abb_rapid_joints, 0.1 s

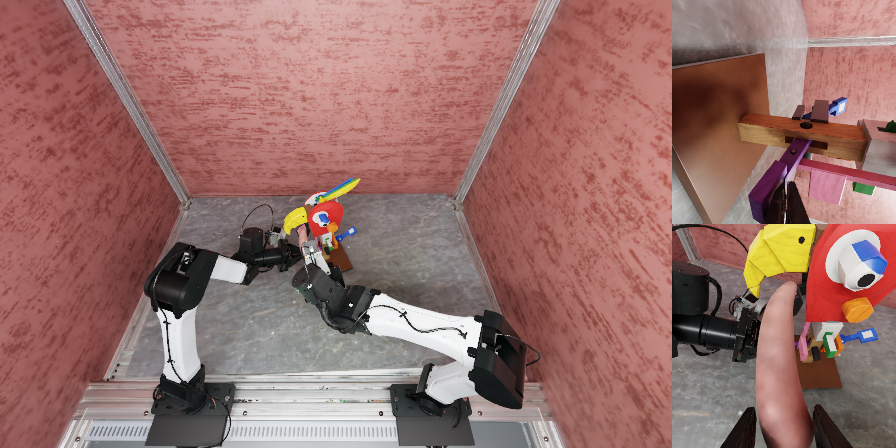R joints 63 81 60 -18 37 21, 269 -4 231, 83 27 -49, 36 -93 9, 34. L joints -16 119 54 40 49 -69, 413 44 85, 34 -90 -28, 8 -27 96, 0. Camera -124 -60 889, 64 0 -77, 0 -100 0
T_ROB_R: MoveAbsJ [62.5,80.5,59.8,-17.9,36.8,20.8], vmax, fine, tool0;
T_ROB_R: g_MoveTo 34.5;
T_ROB_L: MoveAbsJ [-15.9,119.1,54.0,40.1,49.2,-69.3], vmax, fine, tool0;
T_ROB_L: g_MoveTo 0.0;

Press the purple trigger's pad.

T_ROB_R: g_MoveTo 0.0;
T_ROB_L: MoveAbsJ [-15.9,119.5,53.5,38.7,48.1,-69.7], vmax, fine, tool0;
